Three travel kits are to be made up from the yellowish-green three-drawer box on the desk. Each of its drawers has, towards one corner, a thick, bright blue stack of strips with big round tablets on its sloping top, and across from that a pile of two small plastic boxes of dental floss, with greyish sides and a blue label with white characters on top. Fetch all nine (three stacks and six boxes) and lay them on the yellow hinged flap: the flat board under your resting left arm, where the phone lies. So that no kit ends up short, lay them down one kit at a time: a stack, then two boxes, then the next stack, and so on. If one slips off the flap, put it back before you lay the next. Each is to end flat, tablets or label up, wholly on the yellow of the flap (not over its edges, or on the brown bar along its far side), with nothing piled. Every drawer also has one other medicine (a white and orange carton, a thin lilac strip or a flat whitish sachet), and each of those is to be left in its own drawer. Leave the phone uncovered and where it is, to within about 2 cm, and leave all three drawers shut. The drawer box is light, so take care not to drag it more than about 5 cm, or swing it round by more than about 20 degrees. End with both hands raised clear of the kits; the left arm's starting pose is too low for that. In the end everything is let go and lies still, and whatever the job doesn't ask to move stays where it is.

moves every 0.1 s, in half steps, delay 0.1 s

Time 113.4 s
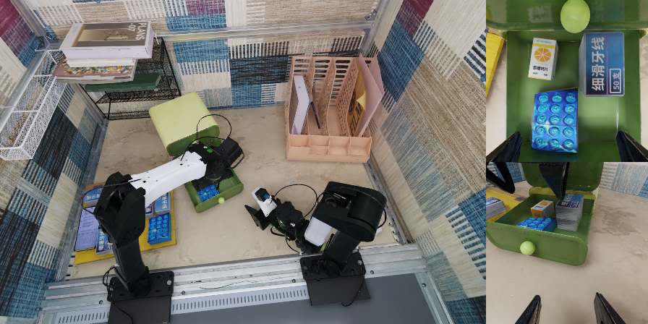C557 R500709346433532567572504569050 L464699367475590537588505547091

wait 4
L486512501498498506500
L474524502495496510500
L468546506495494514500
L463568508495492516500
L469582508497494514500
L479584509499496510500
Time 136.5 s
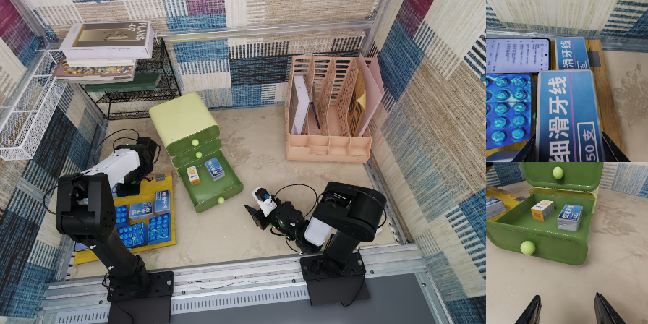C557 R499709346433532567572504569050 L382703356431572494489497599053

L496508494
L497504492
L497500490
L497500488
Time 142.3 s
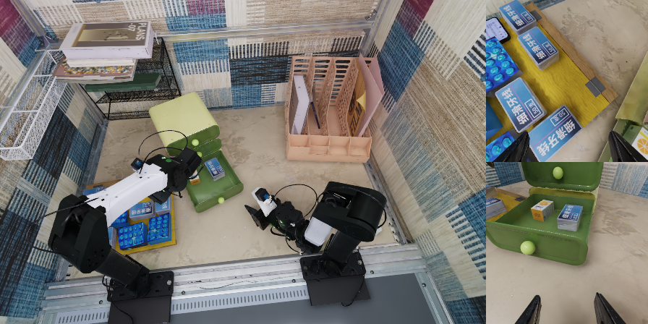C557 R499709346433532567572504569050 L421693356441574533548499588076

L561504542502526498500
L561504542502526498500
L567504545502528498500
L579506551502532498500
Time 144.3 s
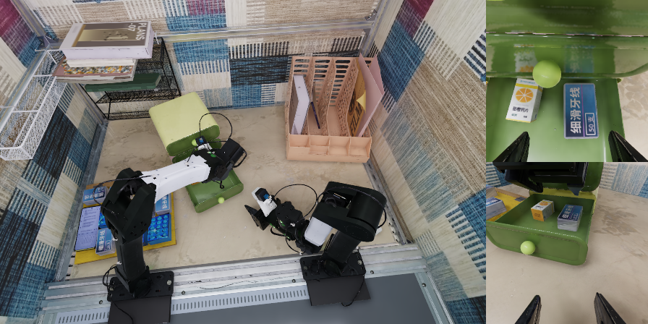C557 R499709346433532567572504569050 L463701380469576557588500547076

L529496520504510496500
L523494516504508496500
L519494513504506496500
L513492513506504496500
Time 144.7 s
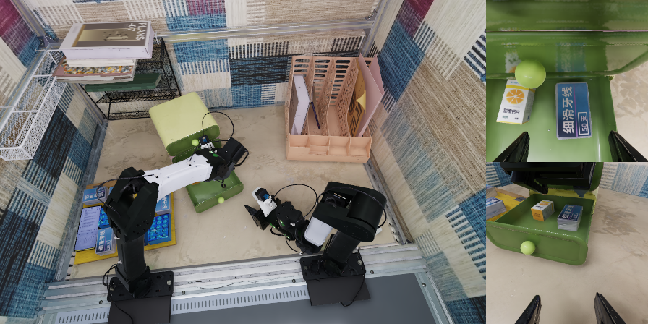C557 R499709346433532567572504569050 L466702381471576558590500545076

L511492513506504496500
L511492511506502496500
L509492511
L507494509
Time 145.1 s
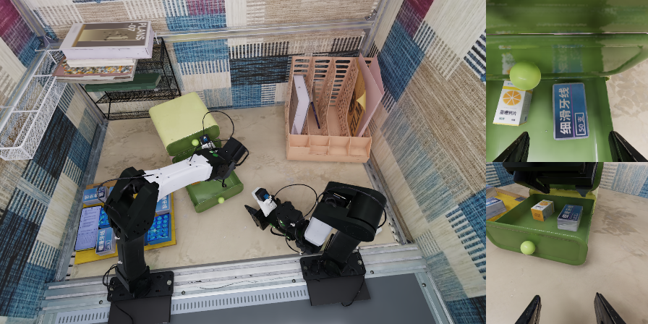C557 R499709346433532567572504569050 L466701382472576559590500544076

L506494506
L504496504
L502496502
hold
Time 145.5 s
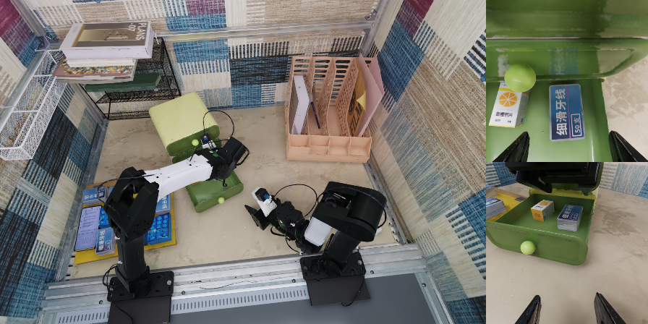C557 R499709346433532567572504569050 L467701383473575560590498543076

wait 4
L500502504506502500494
L501502510512504501494
L501510516520506501500
L495518516526506504500
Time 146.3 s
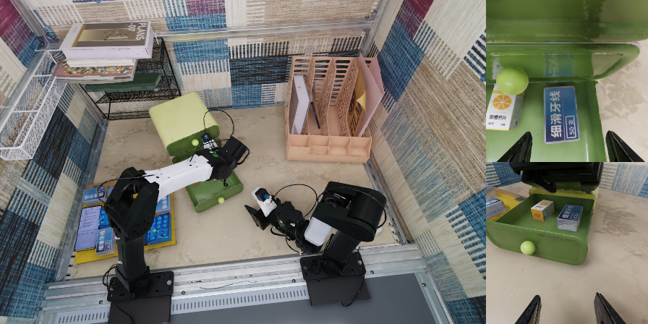C557 R499709346433532567572504569050 L469701384475574563591495542070

L491528511526504506500
L491530511526504504500
L493540512520502501500
L493554510514500501500
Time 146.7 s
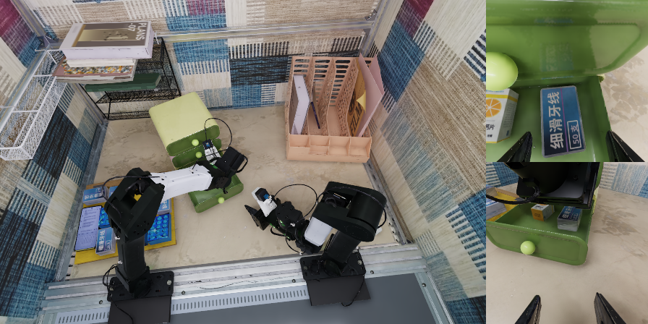C557 R499709346433532567572504569050 L468707384476568569592494538070

L494560506510498501500
L490564501506498502500
L486546497504498504500
L486528497502498504500
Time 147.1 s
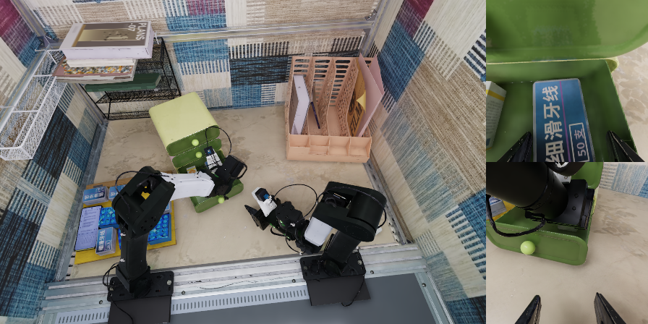C557 R499709346433532567572504569050 L468717385476566571593493537070

L486512497
L484508497
L484510495
L482510495500496504500
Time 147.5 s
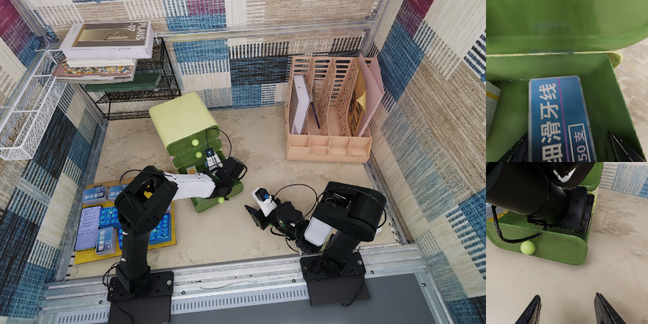C557 R499709346433532567572504569050 L469718385477566572593493536070

L484512495500496506494
L484512495500496506494
L488510495
L492508497
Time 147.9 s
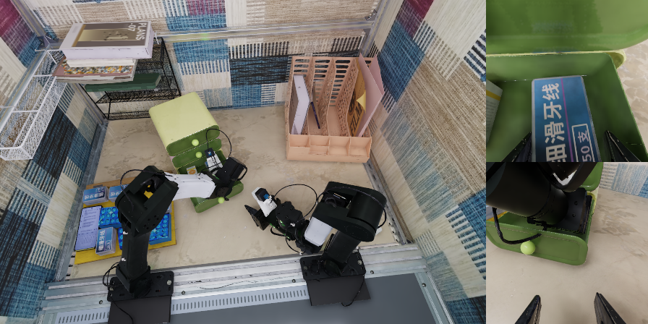C557 R499709346433532567572504569050 L468718385476565572593494537065

L496504500
hold
L498500500500498500460
L498500500500498500460
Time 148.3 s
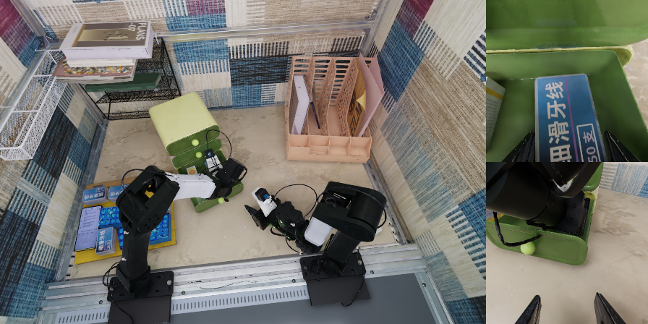C557 R499709346433532567572504569050 L467719385475565572593495537061

L500500500500500500460
L500500500500500500460
L500500500500500500460
L503488492
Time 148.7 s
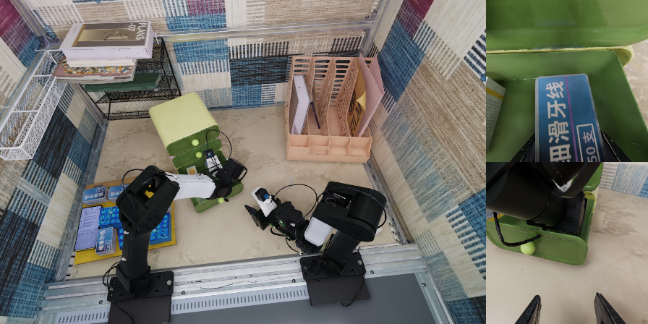C557 R499709346433532567572504569050 L467719385474565572593495538055

L505476484
L512454473
L519430461498500500490
L519404457
L519384463
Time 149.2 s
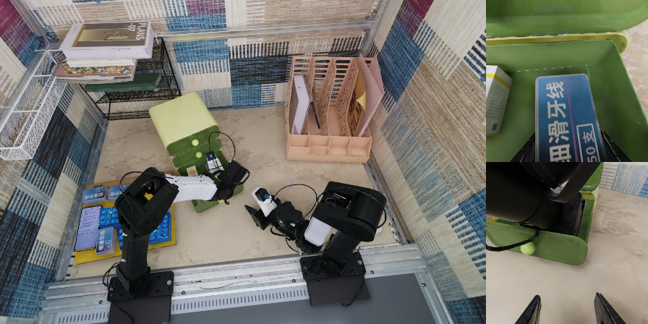C557 R499709346433532567572504569050 L468718381473566570593498537055

L514380469504496496490
R492502499502504500500 L502398474506512496490
R486504499502510502500 L492420477506528494490
R466506498504518502500 L472446476504542496490
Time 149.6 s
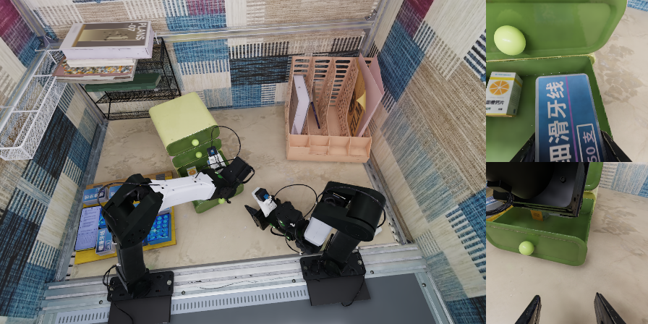C557 R499710346434533567572503569050 L471703375476565572594496535055

R450500501505526508500 L469464480502554496490
R436500502507534511500 L471472488502560494490
R434504502507542511500 L477472488505564492490
R433508506507544509500 L487468489507568488490
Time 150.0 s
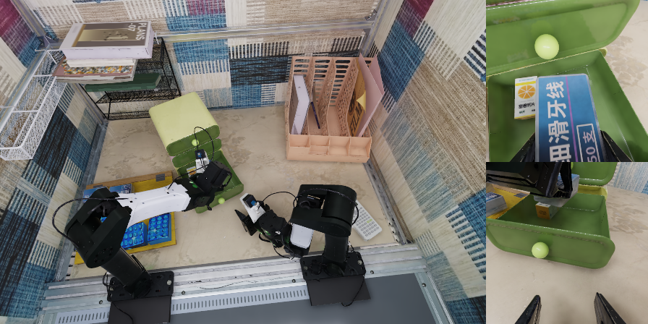C557 R489713343438532572576502565050 L461702370489567573599499516055

R437512512508546507500 L493464487507570488490
R471514516504538502500 L510464495509556489490
R480516533502526498500 L511464493509558489490
R479514547500514496500 L505468488509562489490
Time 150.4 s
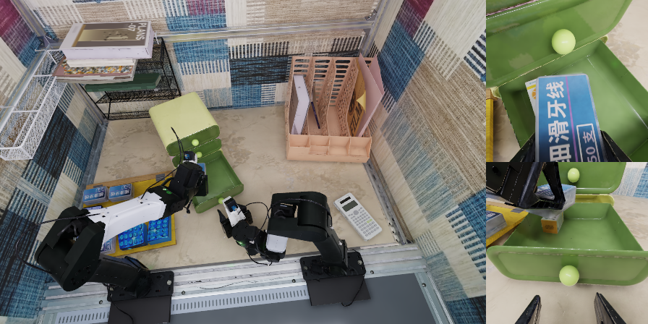C557 R476713343448526581585505553050 L454701367507569572600498493055

R468512558500508496500 L487470479509566489490
R468510564500504494500 L484468477511570489490
R464512564499500492500 L494466476511574489490
R457516567499496490500 L500470474511574489490
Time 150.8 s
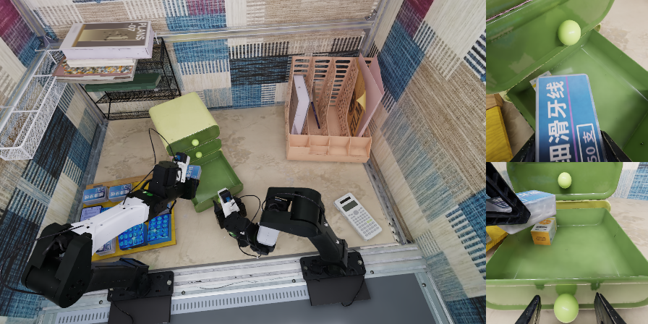C557 R472713353453525585588506547050 L447701365523570568596495472055

R464516554499496492500 L512474473509564491490
R462518554499494492500 L514474471509560491490
R462518558499494490500 L510472473511558491490
R458516561499496492500 L505468480511552489490
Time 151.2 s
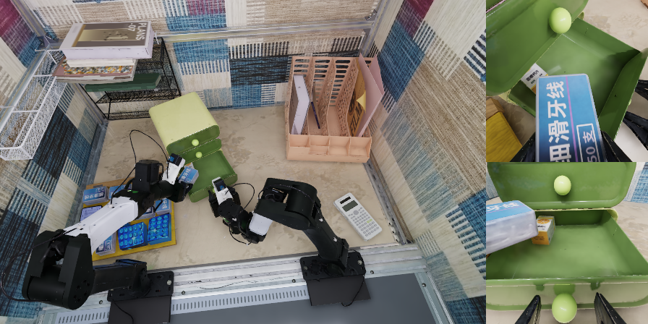C557 R466714363454525585588506547050 L443702362539570560587494451055

R457514567499496492500 L501464488513550489490
R455516567499496492500 L505462490511552489490
R456516565499496492500 L507468484509550489490
R455516567499496492500 L503472482507552488490
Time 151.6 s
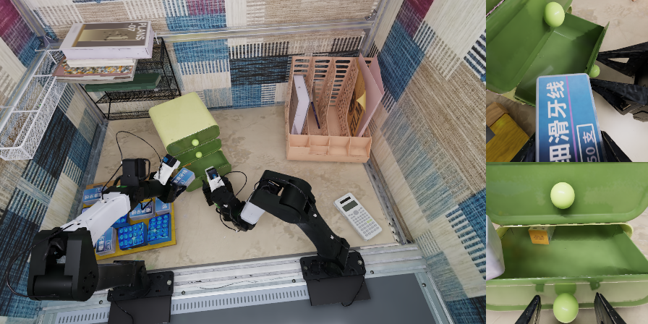C557 R460714375454525585589505546050 L438701362548569553578494437055

R455516569497494492500 L499472482507554488490
R467516548496494494500 L505472484507544486490
R471516538496494494500 L499472482507542486490
R476516530498496494500 L493470482509542485490
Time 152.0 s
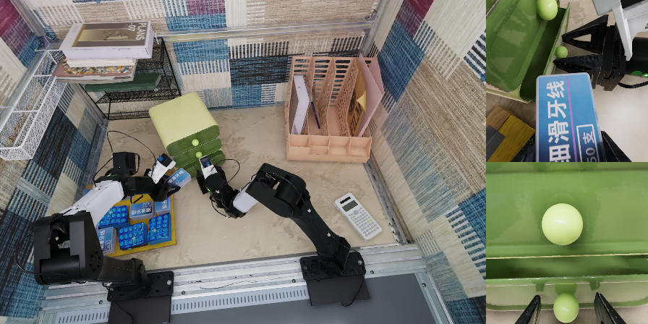C557 R454714385454526585588505546050 L434701361556570543566493425055

R474516534498496494500 L480466493509542485490
R476516534498498494500 L476464496511542485490
R484514525498498494500 L478464495511544483490
R489512517 L480464493509546483490
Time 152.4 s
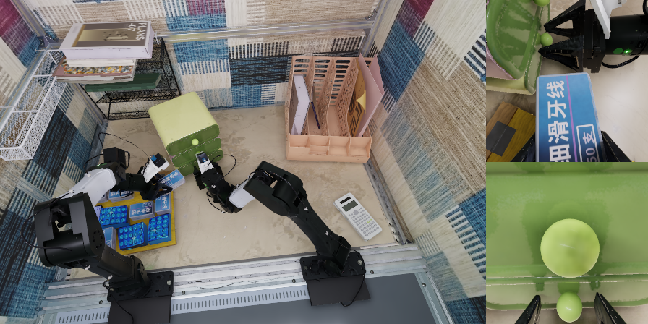C557 R450714390454526585588505547050 L428702361562571534554492416054

R493512512 L476464496507546480490
R495512510 L476462500507546480490
R507510490 L470462502505546480490
R518508473500498500500 L466464504505546478490
